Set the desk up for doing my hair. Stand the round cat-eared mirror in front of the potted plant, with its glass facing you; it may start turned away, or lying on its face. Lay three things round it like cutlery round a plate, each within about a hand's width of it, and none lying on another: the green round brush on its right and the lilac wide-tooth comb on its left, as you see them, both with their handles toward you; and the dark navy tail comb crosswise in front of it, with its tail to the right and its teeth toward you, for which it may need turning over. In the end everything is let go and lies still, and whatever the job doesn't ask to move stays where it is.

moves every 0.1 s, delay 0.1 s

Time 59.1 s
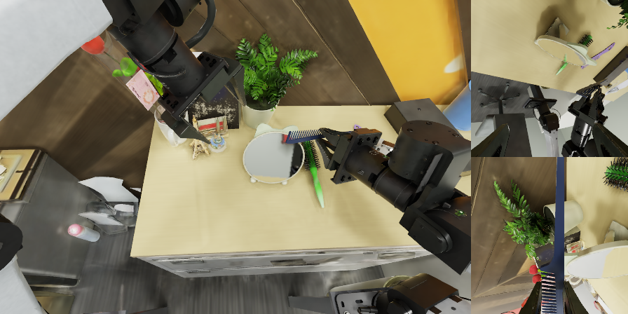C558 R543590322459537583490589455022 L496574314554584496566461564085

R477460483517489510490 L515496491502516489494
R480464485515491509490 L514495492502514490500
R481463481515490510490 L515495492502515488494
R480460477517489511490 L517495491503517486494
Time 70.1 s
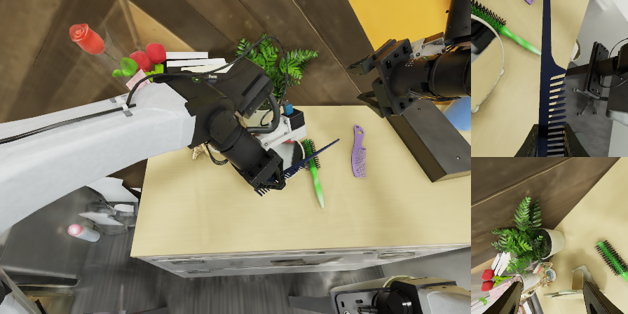C558 R558575342471570565560566455062 L521601298564575484537451421025

R530534517484494481500 L488540504516513512490
R530535515484492482500 L488539504516513512490
R531536512483491483505 L487539503515514512490
R531537510483490484505 L486538503515514513490
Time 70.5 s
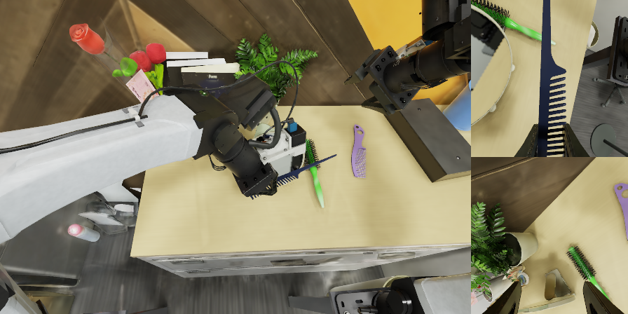C558 R566586347479586547572546448063 L519608299555583490530469410025

R531538507482489485500 L485538503514514513490
R531538504481488486500 L485538503514514513490
R531538501481487488500 L485541503513514513490
R532538500481487490500 L484544502512515514490
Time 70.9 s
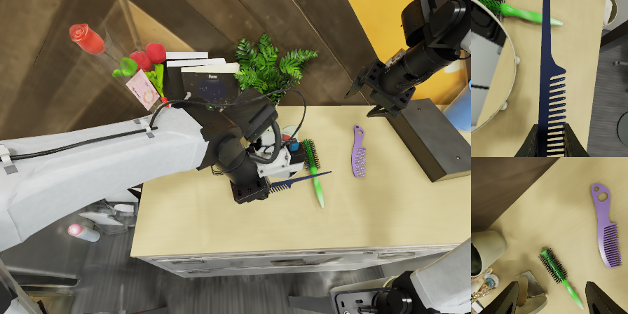C558 R574599348485596524582525448067 L516615299547588496519485403025

R531538496480486492500 L485546502510513513490
R530538494481486493500 L486546501508511512490
R522527495487489494500 L488536500505508509490
R520523494488489496500 L490530499503505507490
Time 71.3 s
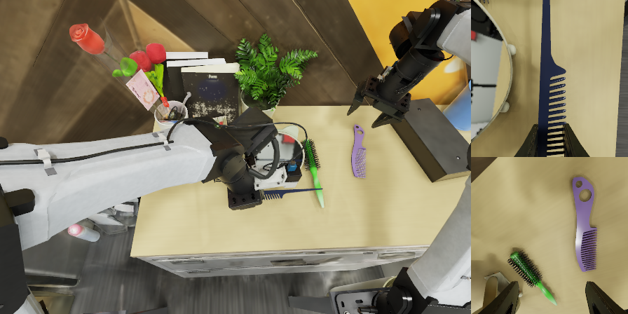C558 R582610348488599502589511455067 L513625300538592501508497400025

R519519492488490497500 L493526499501503505490
R519521492488491497500 L494526498500502505490
R517520492489493497500 L494526497499501505490
R514517492490493498500 L494523497498501505490
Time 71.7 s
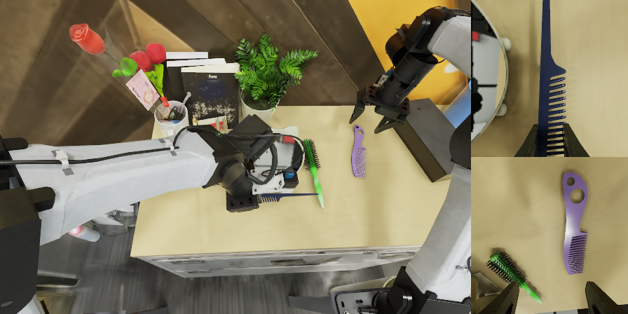C558 R586616346489599490592506462067 L512629300537593503505501400025

R513514493492494498500 L494520497498500504490
R512513493492495498500 L494518497498500504490
R512512492492495498500 L494518497499500504490
R511512492493496498500 L494518497498500504490
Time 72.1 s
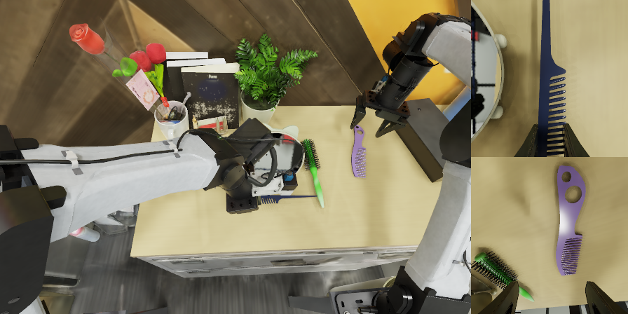C558 R588619345489598482594504466067 L512631300536593503505501400025

R512513492493496498500 L494518497498500504490
R511512492492496498500 L495518497498500504490
R510510493494497498500 L495517497498500504490
R508508494495498498500 L494517497498500504490
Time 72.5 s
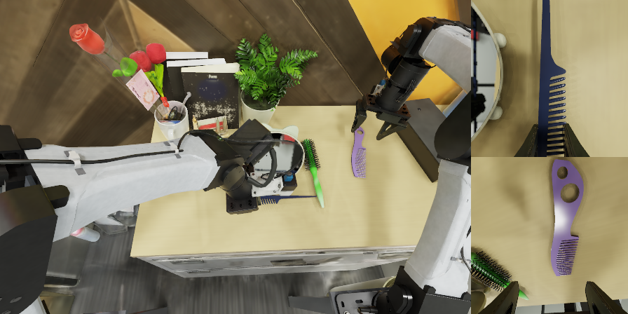C558 R589621345490597478595503469067 L512631300536593503505501400025

R507505494496499498500 L494516497498500504490
R507505494496499498500 L495516497498500503490
R506506494496499498500 L495513497499500503490
R506506494496499498500 L497507499
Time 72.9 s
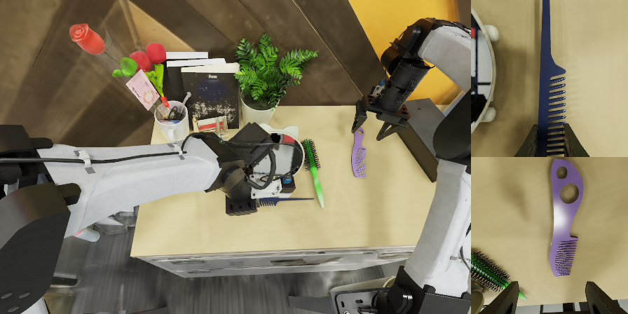C558 R590621344490597477595503470067 L511634300534594501505500400025

R505505495497499498500 L499502500
R504503497
R502502498
R501501498
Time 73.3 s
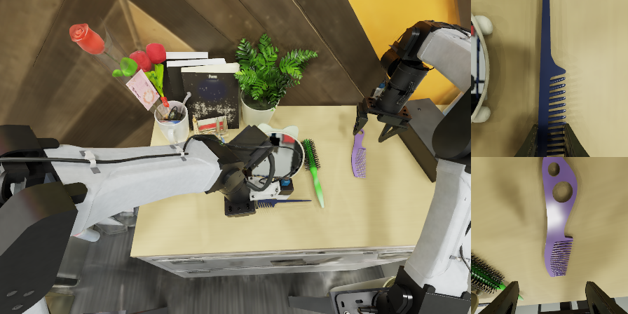C558 R591622343492596475596500471067 L510635299533594501505500400025

hold
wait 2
L500500500500500500524
L500500500500500500524
L500500500500500500520
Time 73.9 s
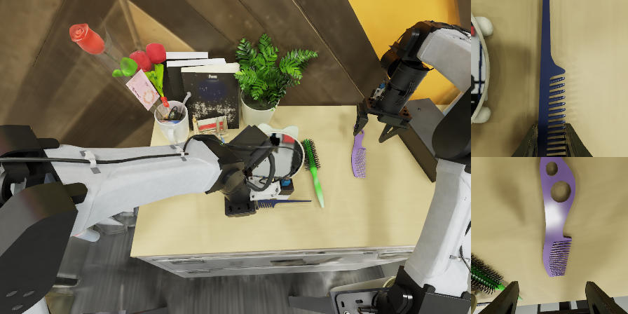C558 R591622343492596474596500471067 L511635299533594502505500400038

hold
hold
hold
L494487499
L487473498
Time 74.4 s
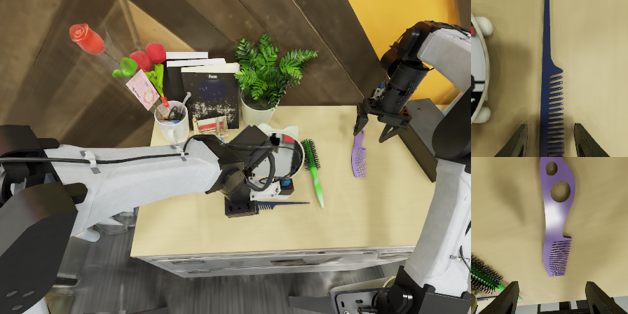C558 R591622343492596474596500471067 L510635299533594501504500400048

L487469499500501500500
L485458500502501497500
L479454501502500495500
L474451499502500495500
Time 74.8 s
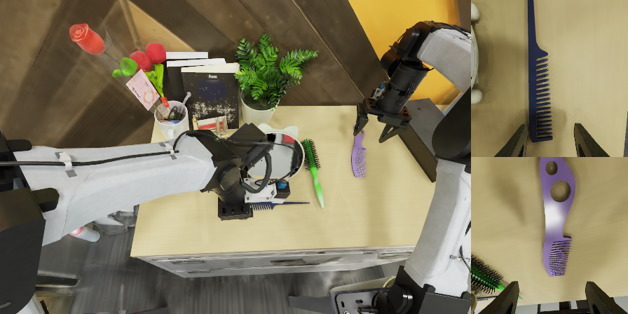C558 R591623343492596474596500471067 L505631296529596498502497400048

L480461499501500495500
L480466494500501495500
L474469489499501496500
L468465486498501497500
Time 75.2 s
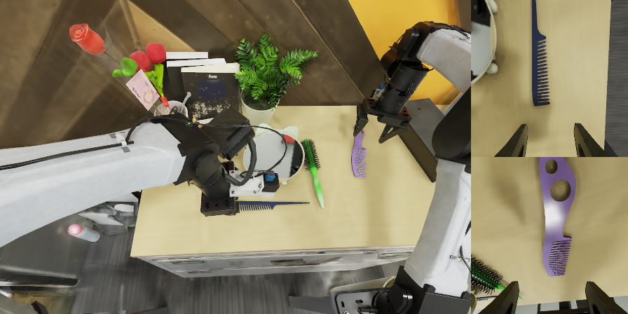C558 R591623343492596474596500471067 L498621294530595498502497400048

L478467492500501495500
R500504499 L479470490501502495500
R500508497 L474473483499502496500
R501510496 L468471479498502496500
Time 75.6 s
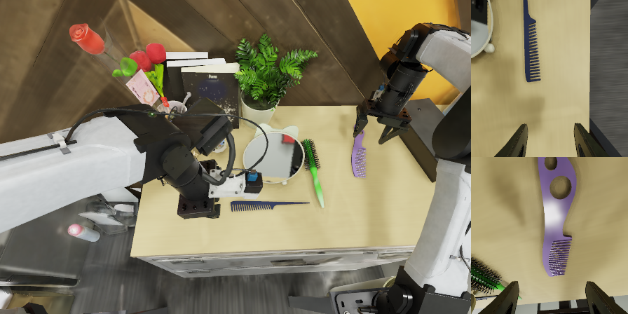C558 R591624342492596472596500471067 L489614290530595495501495400048

R501505499 L478474487500501495500
R501504499503500500500 L479476485500501494500
R502506500504500500500 L475479479499501495500
R501508497504500500500 L469477474498501495500
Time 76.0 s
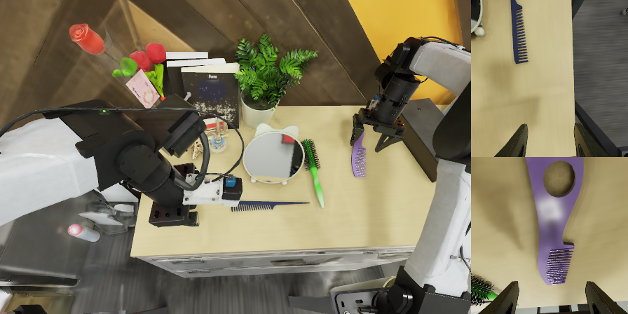C558 R591630339491595470596499471067 L480609284530595493499493400048

R501500500505500500500 L480479483500501495500
R500497502505500499500 L482481481500502495500
R500495505506500499500 L479485477499502495500
R500496504506500499500 L476484475499501495500
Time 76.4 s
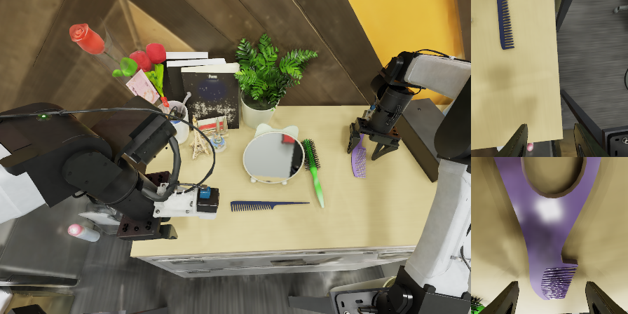C558 R591636337491594468596499470067 L472604278531595491498491400048

R500496504506500499500 L482484480500501494500
R500497504505500499500 L487488483499501495500
R500497503504500500500 L489491484499500496500
R499498503503500500500 L490492485499500496500
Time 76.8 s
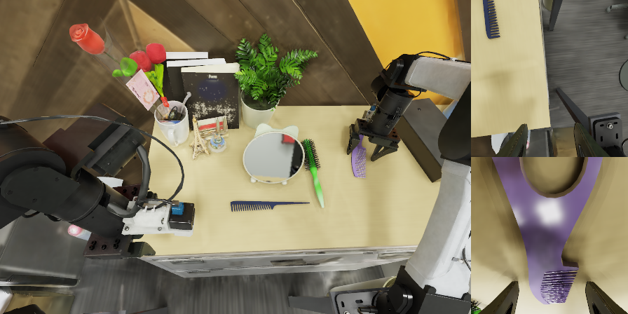C558 R591636337491595471596500470067 L466601271533594489496490401048

R499499503 L492491487499500496500
R499500503 L493492489499500496500
R499500503 L494493490499499496500
R499501502 L494493490500499496500
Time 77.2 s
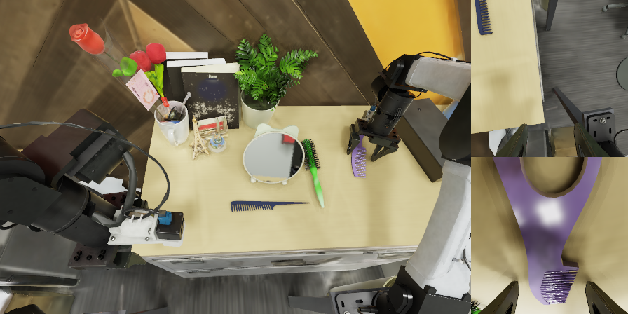C558 R591636337491595471596500470067 L463600268534593488496489401048

R499501502 L495493490500499496500
R499502502 L495493490499499496500
R499502502 L497494493499499497500
R499502502 L498495495499499497500
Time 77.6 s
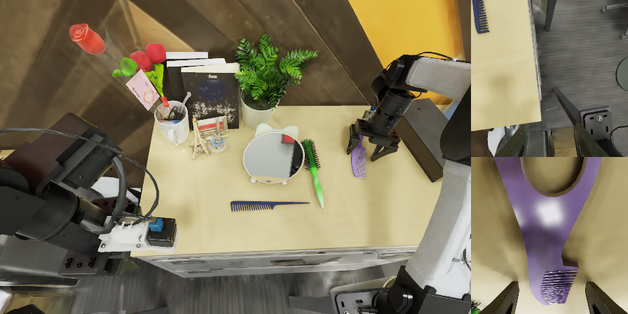C558 R591636337491596472596500470067 L461600266534593488495489401048

R499502502 L499495496500499497500
R499502502 L499495496500499497500
R499502502 L499495496499499497500
R499502502 L499495496499499497500
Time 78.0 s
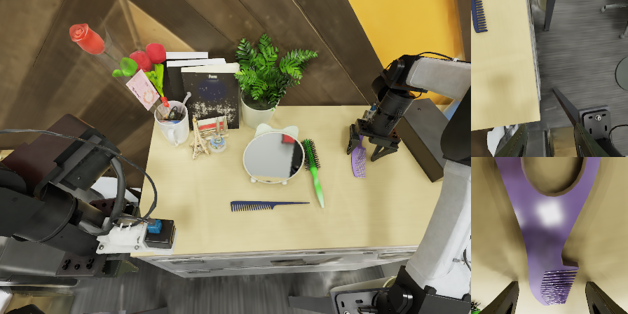C558 R591636337491596472596500470067 L461600265535593488495489401048

R499501502 L500496497
R499502502 L501497498
R499502502 L500498499
R499502502
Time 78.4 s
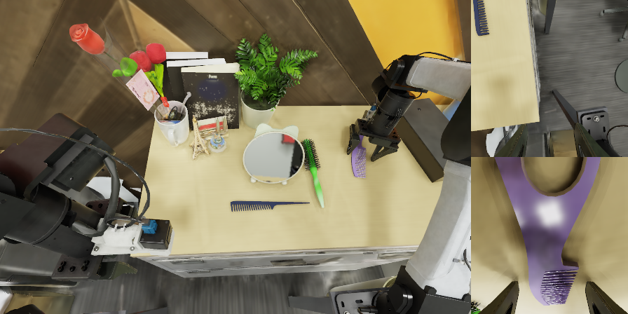C558 R591636337491596472596500470067 L461599265537592488495489401048

R499501502
R499502502
R499502502
R499502502501500500460
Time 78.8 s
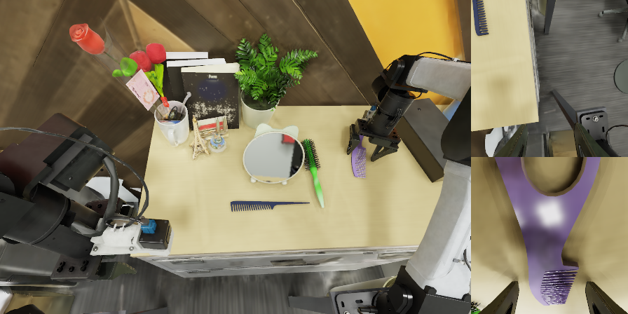C558 R591636337491596472596500470067 L461599265537592488496489401048

R499502502501500500460
R499502501501500500460
R499501501500500500461
R499501501500500500461
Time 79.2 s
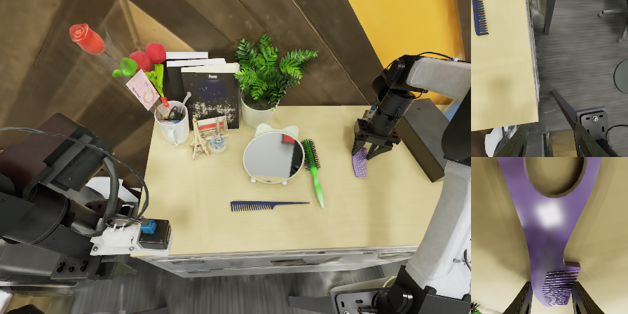C558 R591636337492596473596500471040 L461599265537592488496489401048

R499501501500500500461
R499501501
R499501501
R499501501
R499501501
R498502501
R499501501
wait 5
R500489501
R500476501
R492458496502493499490
R485444493505486497490
R479440487508479496490
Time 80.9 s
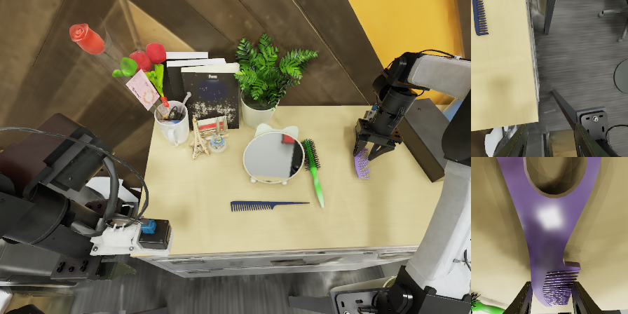C558 R590633334492595469596499472040 L461599265537592488496489401048

R477439482511474496490
R480451473508473495490
R483462468506472495490
R485470466505472494490
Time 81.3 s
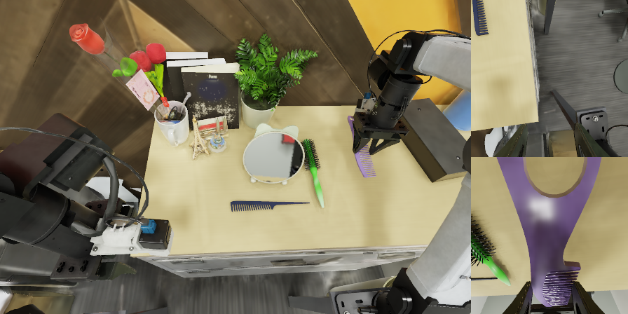C558 R582619328500597475600499495040 L461599265537592488496489401048

R487473466506472494490
R490476467506472494490
R492478466506471494490
R494482466506471493490
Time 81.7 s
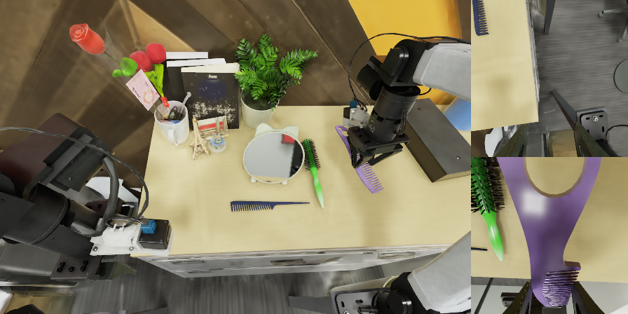C558 R576614316510597478597495523040 L461599265537592488496489401048

R495484466506471493490
R497486469506472494490
R498488472505472494490
R499490476505472494490
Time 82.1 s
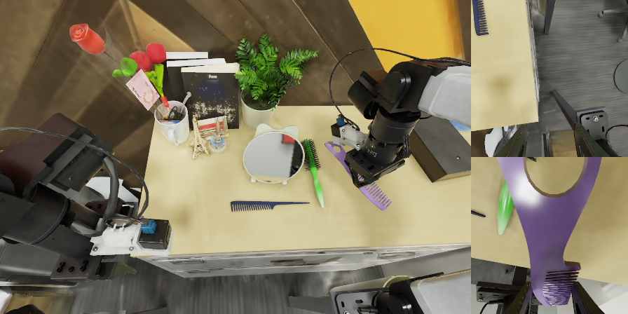C558 R573612304519597486587490549040 L461599265537592488496489401048

R498492479506471494490
R498492484506471495490
R497491487506472495490
R496490492506472495490
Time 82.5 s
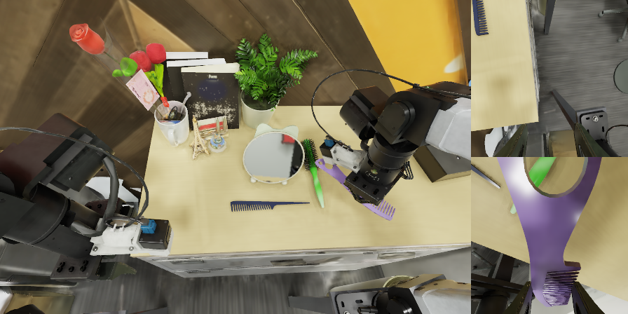C558 R571612297525597497569485571040 L461599265537592488496489401048

R494490495506472495490
R492488500506472496490
R490487503506472496490
R487485506507472496490
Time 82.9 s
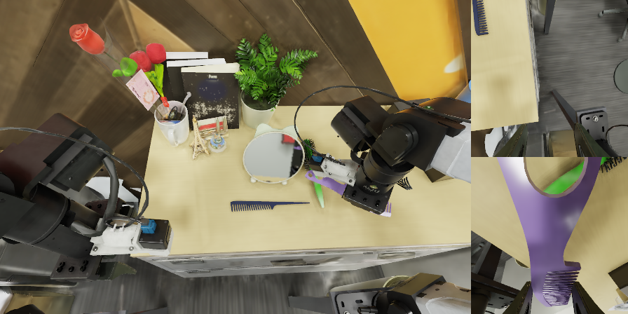C558 R567611296526596508546480586040 L461599265537592488496489401048

R485484508507472496490
R482481511507472496490
R479478513508472497490
R473472519509472498490
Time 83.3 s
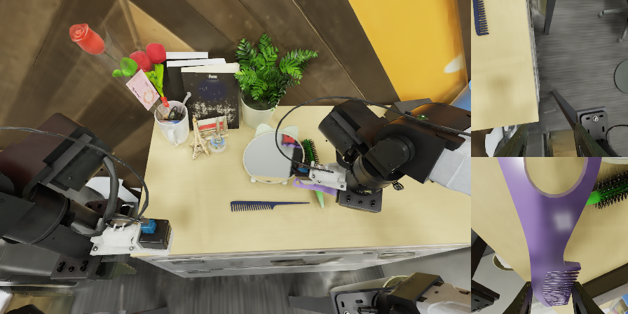C558 R561610299524595519520476595040 L461599265537592488496489401048

R468467523510472499490
R464465526510473499490
R465467524509475499490
R472472520508480499490
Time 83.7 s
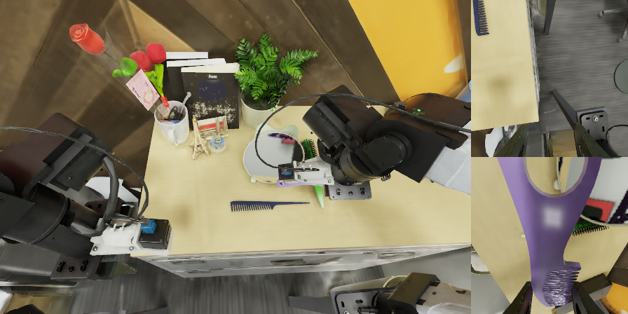C558 R550604305517594531494469595040 L461599265537592488496489401048

R471471519508481499490
R468470519508481499490
R467469519508482500490
R466469518509482500490
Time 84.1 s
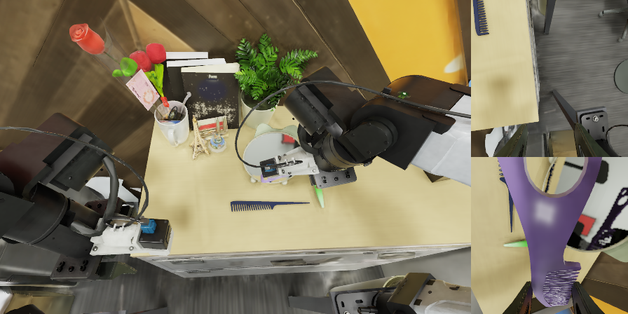C558 R540599310510592538476465590040 L461599265537592488496489401048

R464469517509481500490
R464469516508482499490
R463470515508481499490
R461471514508481499490
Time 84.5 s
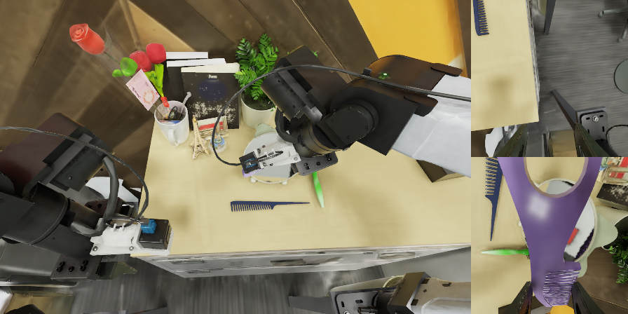C558 R528594316502590544460460583040 L461599265537592488496489401048

R464472511508482499490
R462474510508481499490
R460475509508480498490
R464477507507482498490
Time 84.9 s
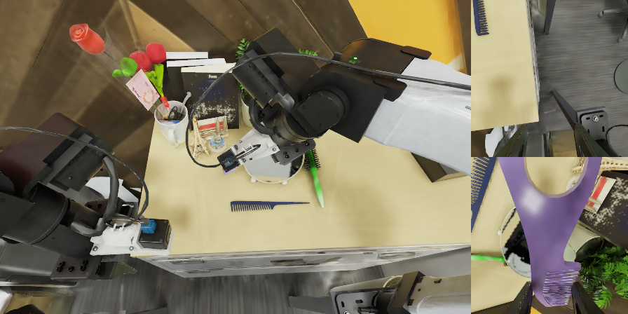C558 R516590319494587548445457572040 L461599265537592488496489401048

R462480505506481497490
R459482504506479497490
R464484502506482498490
R464491500505481496490
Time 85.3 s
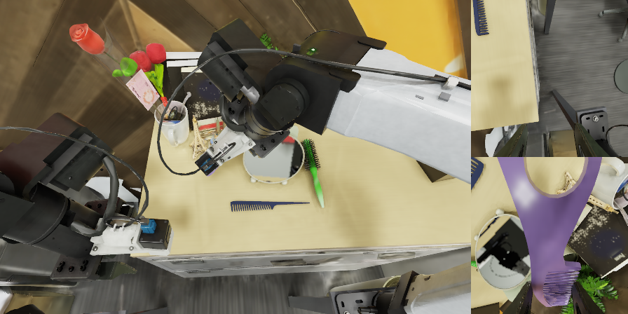C558 R503588321489586550431457558040 L461599265537592488496489401048

R462495499504479495490
R468494499503482496490
R473503496501482494490
R474509494500482493490
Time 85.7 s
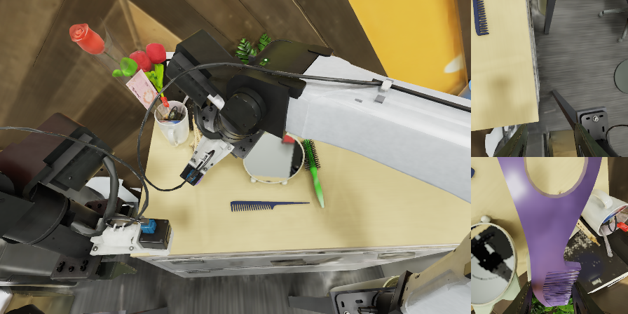C558 R494592322486586549419462544040 L461599265537592488496489401048

R476508494500484494490
R482515493497486493490
R488519493496487492490
R490520493496488492490
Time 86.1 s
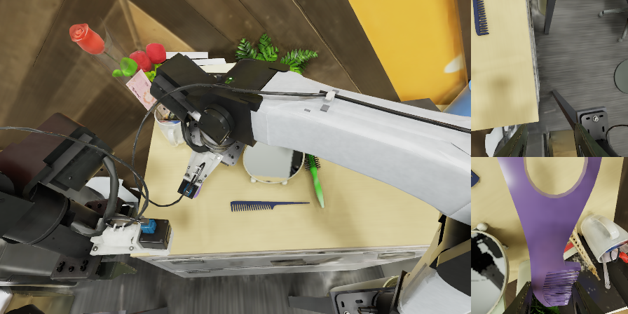C558 R489601320489589544410472534040 L461599265537592488496489401048

R493525490495487491490
R495527488494487490490
R498530487493488489490
R500535486492488489490
